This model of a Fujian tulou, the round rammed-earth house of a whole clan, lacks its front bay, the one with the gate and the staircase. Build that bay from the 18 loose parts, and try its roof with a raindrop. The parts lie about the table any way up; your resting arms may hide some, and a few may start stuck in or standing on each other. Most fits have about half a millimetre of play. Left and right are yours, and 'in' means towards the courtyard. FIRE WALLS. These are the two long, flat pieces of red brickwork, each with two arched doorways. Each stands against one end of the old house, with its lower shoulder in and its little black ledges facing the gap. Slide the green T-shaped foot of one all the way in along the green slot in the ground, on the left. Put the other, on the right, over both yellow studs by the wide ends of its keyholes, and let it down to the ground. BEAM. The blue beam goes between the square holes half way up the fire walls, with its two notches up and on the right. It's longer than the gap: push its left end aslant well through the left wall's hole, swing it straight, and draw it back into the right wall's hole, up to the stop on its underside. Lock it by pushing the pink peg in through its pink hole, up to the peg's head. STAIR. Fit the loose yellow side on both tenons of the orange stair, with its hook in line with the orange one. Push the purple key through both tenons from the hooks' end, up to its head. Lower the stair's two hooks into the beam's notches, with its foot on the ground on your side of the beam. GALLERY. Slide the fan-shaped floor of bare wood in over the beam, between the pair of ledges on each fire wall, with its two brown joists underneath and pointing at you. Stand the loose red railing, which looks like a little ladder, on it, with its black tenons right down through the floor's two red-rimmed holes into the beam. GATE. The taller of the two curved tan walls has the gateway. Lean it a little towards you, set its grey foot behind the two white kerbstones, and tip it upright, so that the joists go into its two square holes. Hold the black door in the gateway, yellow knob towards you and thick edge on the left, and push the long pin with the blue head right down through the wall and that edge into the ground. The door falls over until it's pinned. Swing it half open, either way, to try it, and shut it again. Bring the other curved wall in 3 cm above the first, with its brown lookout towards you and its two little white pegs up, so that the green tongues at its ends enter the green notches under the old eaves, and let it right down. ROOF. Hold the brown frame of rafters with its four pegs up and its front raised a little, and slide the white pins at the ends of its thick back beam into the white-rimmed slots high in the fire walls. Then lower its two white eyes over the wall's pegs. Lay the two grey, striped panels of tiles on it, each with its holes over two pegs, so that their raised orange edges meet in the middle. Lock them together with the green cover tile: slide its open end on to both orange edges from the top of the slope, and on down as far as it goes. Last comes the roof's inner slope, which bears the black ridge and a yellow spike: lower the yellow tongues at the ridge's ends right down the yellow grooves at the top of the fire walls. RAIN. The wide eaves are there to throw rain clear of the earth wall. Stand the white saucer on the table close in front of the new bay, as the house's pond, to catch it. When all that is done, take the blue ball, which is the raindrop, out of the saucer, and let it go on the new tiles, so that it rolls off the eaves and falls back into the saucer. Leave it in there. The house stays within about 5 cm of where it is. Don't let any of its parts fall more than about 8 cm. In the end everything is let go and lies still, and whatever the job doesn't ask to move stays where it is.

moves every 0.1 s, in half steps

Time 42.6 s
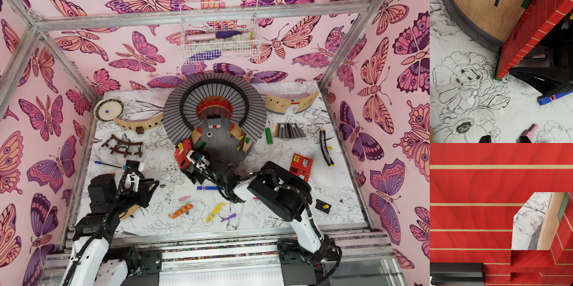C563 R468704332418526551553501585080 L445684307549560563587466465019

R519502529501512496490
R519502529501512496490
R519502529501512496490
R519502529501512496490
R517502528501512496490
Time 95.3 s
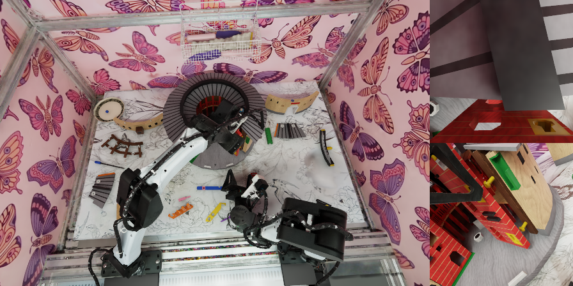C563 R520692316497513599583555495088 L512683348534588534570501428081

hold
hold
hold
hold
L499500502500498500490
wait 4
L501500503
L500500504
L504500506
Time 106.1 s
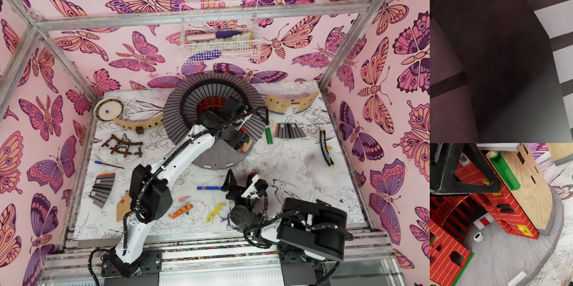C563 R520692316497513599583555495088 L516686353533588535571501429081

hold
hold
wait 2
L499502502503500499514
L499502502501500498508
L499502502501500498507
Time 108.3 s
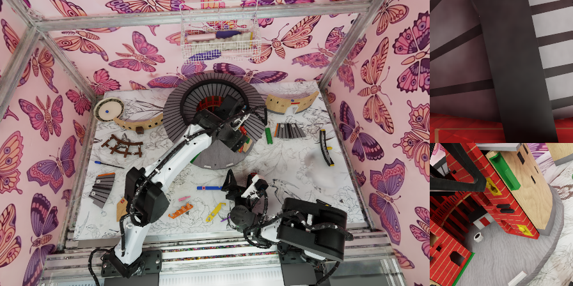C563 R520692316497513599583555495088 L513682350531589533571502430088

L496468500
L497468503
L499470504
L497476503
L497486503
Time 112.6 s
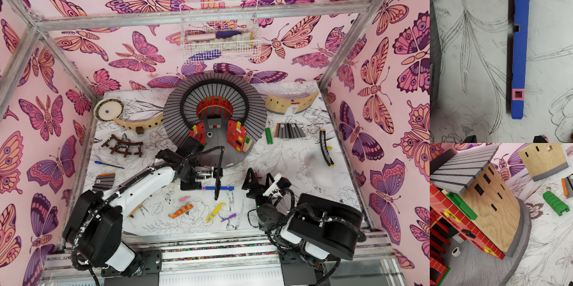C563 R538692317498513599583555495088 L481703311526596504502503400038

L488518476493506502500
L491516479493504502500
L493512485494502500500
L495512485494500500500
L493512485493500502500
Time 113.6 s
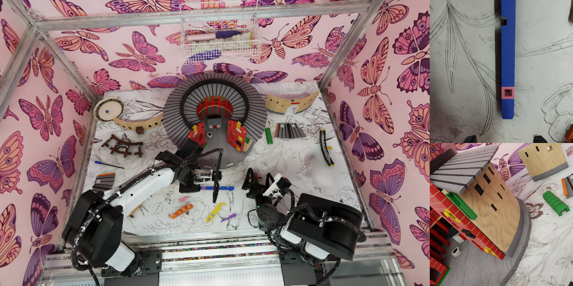C563 R538692317498513599583555495088 L480705309526597501500501400038

L498502495
L497502497
hold
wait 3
L507514503503500499500
L513526505503502497500
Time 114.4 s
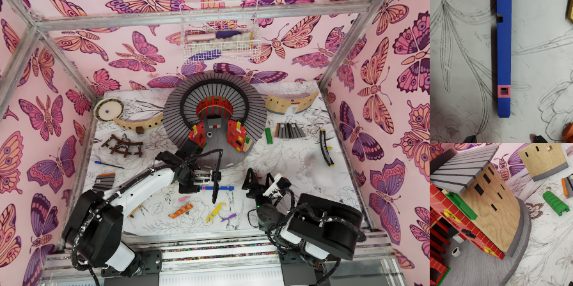C563 R538692317498513599583555495088 L480706308525597500500500400038

L516540504
L519546507
L517542506
L518538504500500500500
L518534503
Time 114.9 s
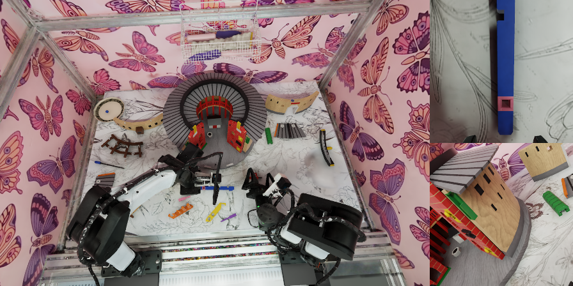C563 R538692317498513599583555494088 L480711308526597501500501400038

L516532502
L515532499
L515532501
L515528501
L513526500
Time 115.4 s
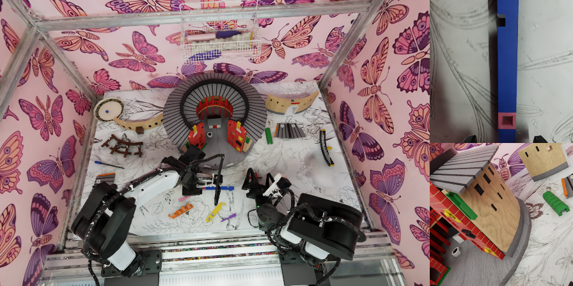C563 R538692317498513599583555494088 L481715308526596501501501400038

L511526498
L511524498
L511524498
L511520500
L509518499
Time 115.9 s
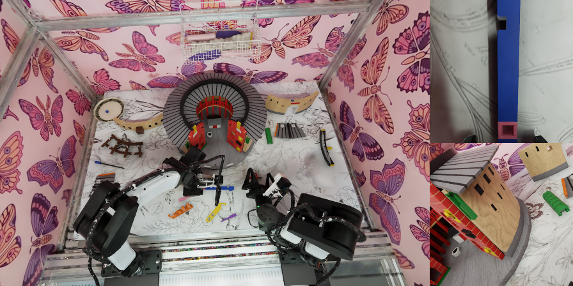C563 R538692317498513599583555494088 L482716308527596501501501400038

L509516499
L507516498
L508516496
L505512498
L503508499
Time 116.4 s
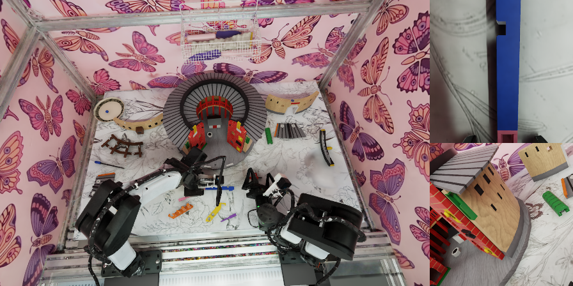C563 R538692317498513599583555494088 L483717308527596501501501400038

L503508499
L501508498
L501508496
L501508498
L499508497
L499508497
L499508497
L499508497
L499508497
L499504497
L499500497
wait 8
L497500501499502502462
L497500501499502502462
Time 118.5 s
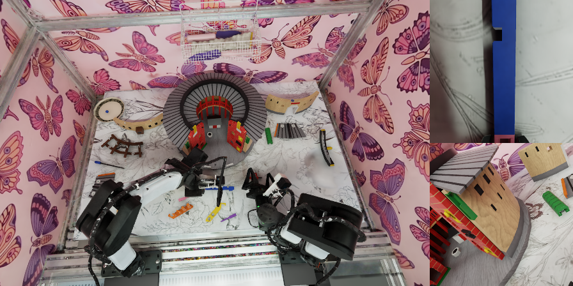C563 R538692317498513599583555494088 L484717308527596500500500400014

L497500503499500502484
L494500504499500502489
L494500504499500502489
L494500504501500503489
L492490499
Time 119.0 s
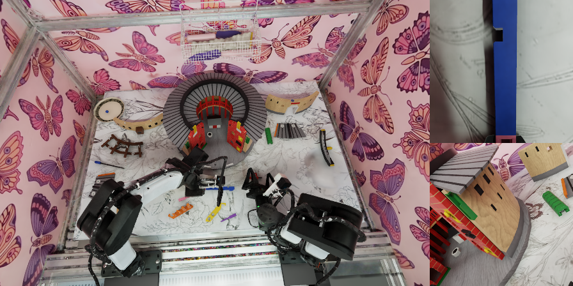C563 R538692317498513599583555494088 L484717308527596500500500400012

L491480495499500504490
L493464495
L494446498
L496432500502500501490
L502420505504500495490
L506428507507500492490
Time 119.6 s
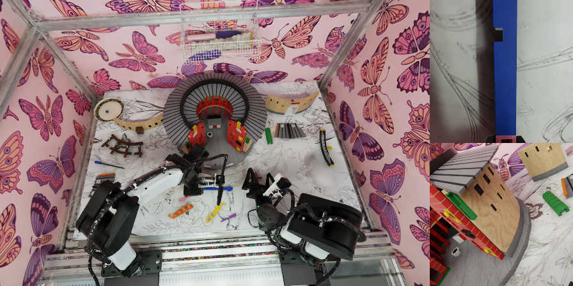C563 R538692317498513599583555494088 L482713307522598497500497400012

L510440508508500490490
L509454505508500490490
L508462507507500492490
L509462510508500490490
L511462511508500490490
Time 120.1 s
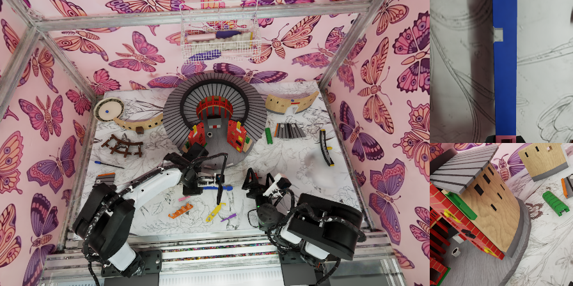C563 R538692317498513599583555494088 L482710307522597497500497400012

L511464511508500490490
L512474509505500491490
L507488503
L505500498
L503502497
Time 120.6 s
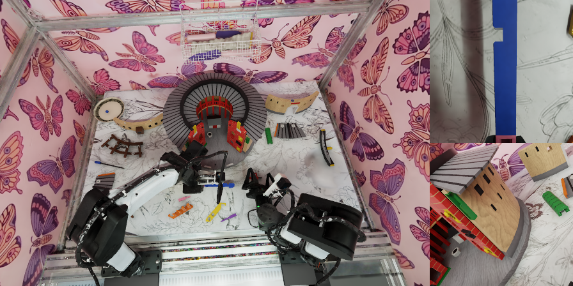C563 R538692317498513599583555494088 L483706308526597501500501400012

hold
hold
hold
hold
R509504499495500492500
R520508499490500481500
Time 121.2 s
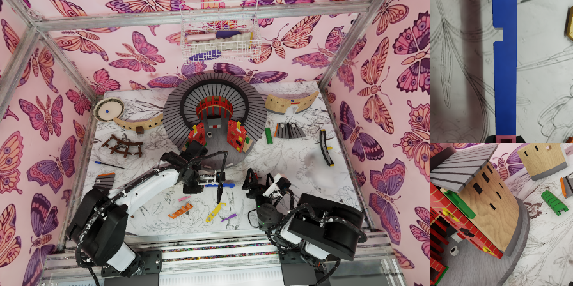C563 R538692317499514599584554494088 L483706308526596500499500400012

R529498498488500481500
R532494499488500481500
R530492499487498478500
R530496499486496475500
R531496497484496475500
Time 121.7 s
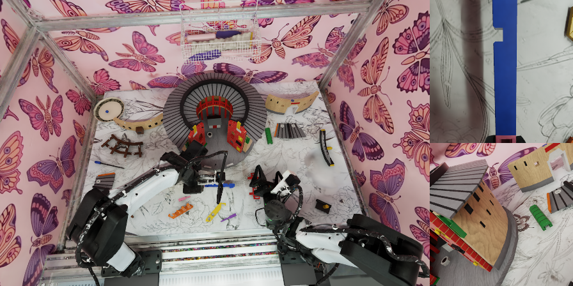C563 R545686318503516599586550489088 L483706308526596500499500400012

R531496497482496474500
R531494497482494474500 L524504498499494502490
R530490500482494474500 L551506496499490502490
R525486501481494476500 L576508492499488502490
R521486501483492477500 L591510491499488502490
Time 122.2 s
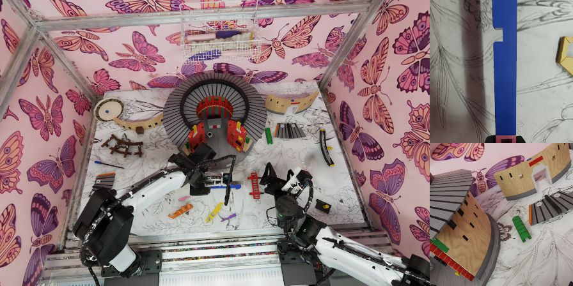C563 R554681318507521597589543484088 L491706306527596500501500400012

R517486500482492478500 L586512494499488504490
R519482501484492479500 L583512495499488504490
R521474501485490482500 L583512495500488504490
R525466503487490482500 L584512493500490504490
R513476500489490485500 L557512496500490504490
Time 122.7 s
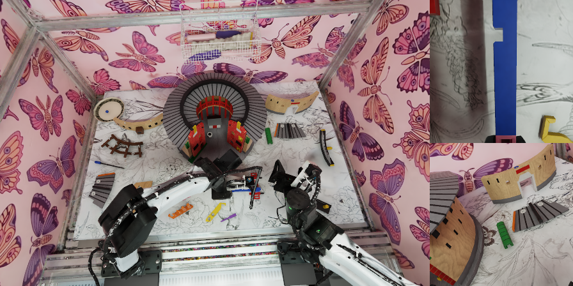C563 R561676318511527596592534481088 L510707303528596500503499400012

R515464501489488485500 L555512495500492506490
R525454503489490485500 L560514493500492506490
R539436504492492486500 L576516492502492507490
R541426505494492487500 L581518483500494506490
R537428505493490485500 L577520482499494508490
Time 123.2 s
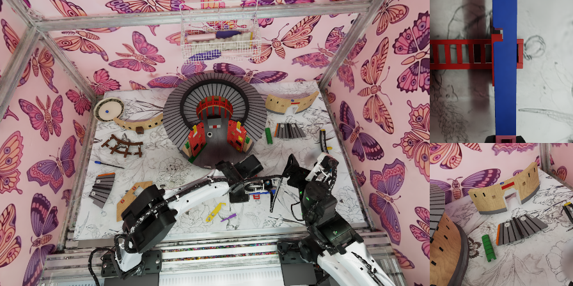C563 R571666320516530594593526476088 L525708300529596500504499400012

R535434504491488484500 L571518488499494508490
R535434504493488485500 L566518490501494509490
R537432505494488483500 L560518488500494511490
R531434507493488485500 L552520487500494511490
R533432508494488483500 L549520489501494509490
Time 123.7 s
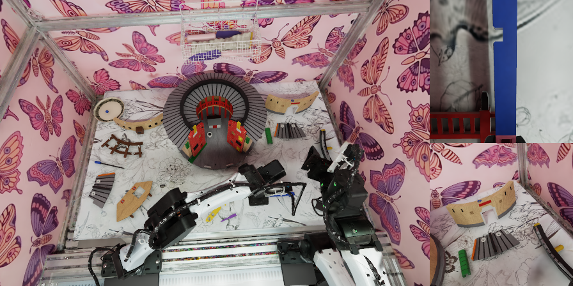C563 R584654321523533591594517470088 L541708298529596500504499400012

R535430509494488483500 L545522489501494509490
R538428506496490483500 L545520493502496507490
R540424507497492484500 L543520495502496507490
R536428507499494485500 L534520494502496507490
R532434506501494485500 L526520493502496507490
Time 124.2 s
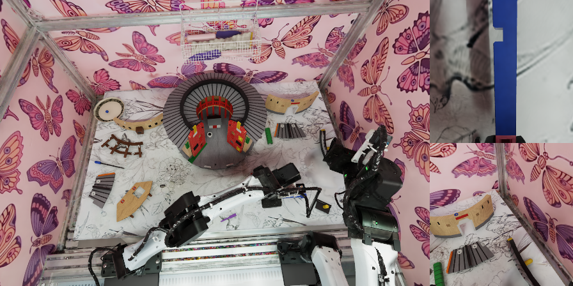C563 R597643322531536588593507465088 L551708297530595501505499400012

R524442505502494488500 L519522494501496509490
R518446503502494490500 L515522495501498509490
R511448504504494491500 L511522498502498507490
R509452504504494491500 L503524497501498509490
R506456502505494491500 L503522497502498507490
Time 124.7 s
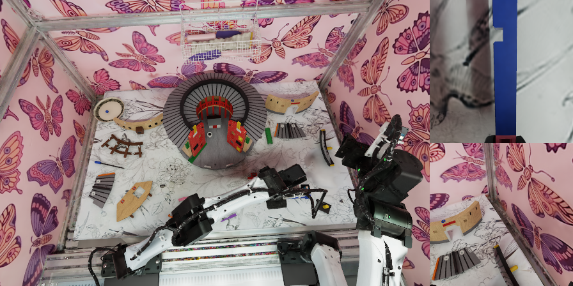C563 R603637322535537586592502462088 L555709296530595500505499400012

R504460501505494493500 L505520498502498507490
R503458503507494494500 L505520498504498508490
R503458503507494494500 L505520498504498506490
R503458503507494494500 L503522497502498507490
R499460502507494494500 L503522497502498507490
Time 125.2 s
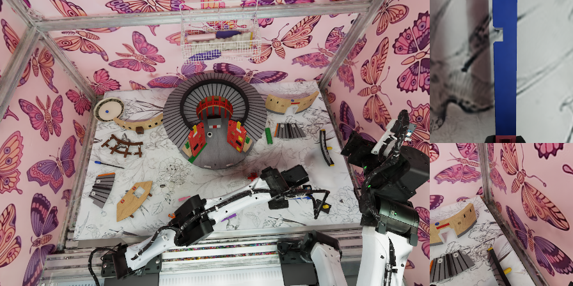C563 R606635323536537585592500461088 L556708296530595501505499400012

R496464500507494494500 L503522499502498507490
R491468501508494495500 L499524497502498507490
R491470501508494495500 L497522497502498507490
R491470501508494495500 L496522499502498507490
R494470500508494495500 L496522499502498505490
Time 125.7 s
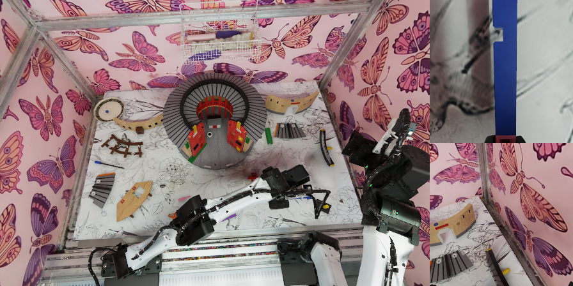C563 R606634323536537586592499461088 L557709296529596500506499400012

R493472502508494496500 L498522499502498505490
R495476502505496498500 L498520499502498505490
R497486503 L498520499
R497492501 L498512499
hold
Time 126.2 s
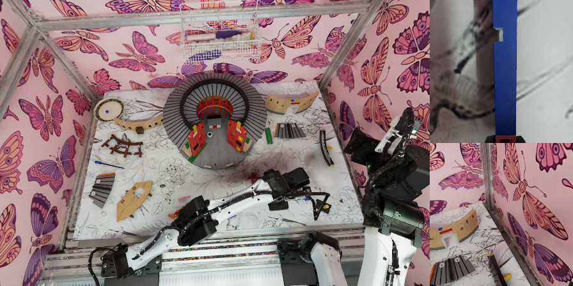C563 R605631323535534587593499463088 L556712295526596501506500400012

L501496503
L502496501
L502496501
L500496500
L500496500
L500496500
L500494500
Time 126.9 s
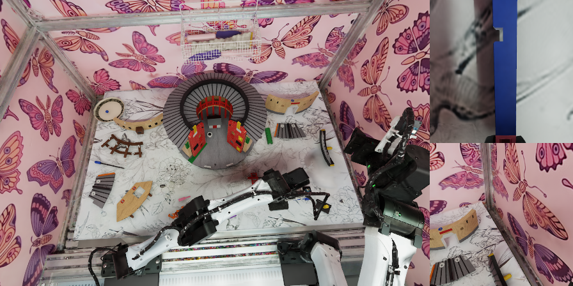C563 R605631323535534587593499463088 L556712296527596502506500400012

L500494500
L500494500
L500504500
L502512501
L502518501
L504510501
L504510501
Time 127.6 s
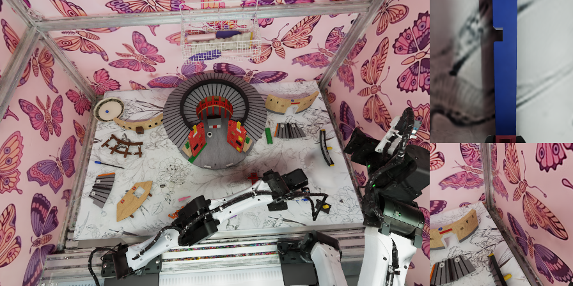C563 R605631323535534587593499463088 L556715295526597501506500400012

L504510501
L504508501
L502508501
L502510501
L502506501
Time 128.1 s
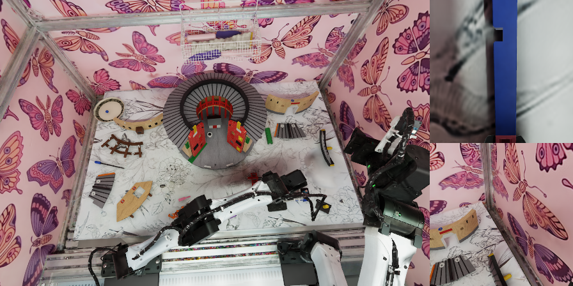C563 R605631323535534587593499463088 L556717296527596502506500400012

L500504500
L500504500
L498504499
L498504499
L498504499
L498504499
L498504499
L498504499
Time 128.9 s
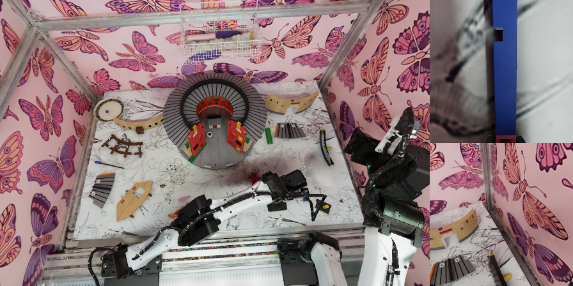C563 R605631323535534587593499463088 L556717296527596502506500400012

L498504499
L498504499
L498504499
L498504499
L498504499
L498504499
L498504499499500502514
L498504499499500502509
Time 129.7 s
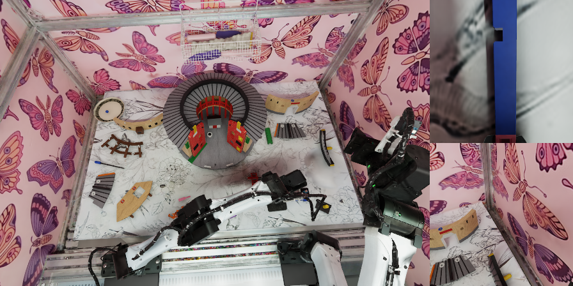C563 R605631323535534587593499463088 L556717296527596502506500400018

L498504499499500502507
L497504501
hold
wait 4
R500522487495512509500 L497492503
R498542476489526517500 L492482504
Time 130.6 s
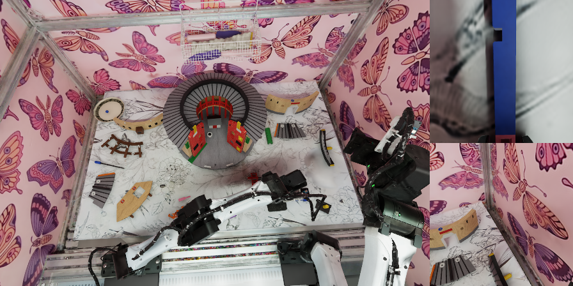C563 R604631323536535587592500462088 L556717296527596502506500400021

R487568467481536527500 L487472501
R481586459477542534500 L485462501
R479596454473546537460 L483442500
R480602450471548538460 L480424501
R480602452471546536468 L474418505502492494500
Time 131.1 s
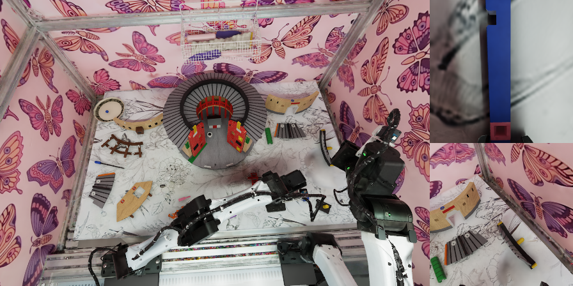C563 R595643318539552576584513448047 L554716295524597500506499400021

R480598452472544534488 L476414512507486486500
R476596455471544532494 L456414514508478484500
R474596454471542532500 L451412518509474482500
R476590455474542531500 L445414520510470480500
R479582454474542529500 L441420521510468480500
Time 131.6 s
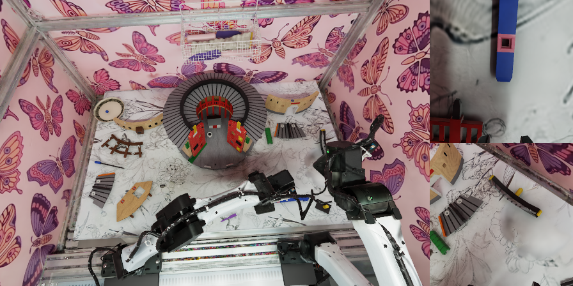C563 R587658314537571559569521431038 L540710293522597502518498402021

R488566459480534520500 L455430517509472482500
R488564459478532518500 L453432517510472485500
R487562461480530518500 L448434515510472485500
R481570461476528519500 L430436510507470488500
R478574462475526521500 L424432510507468488500
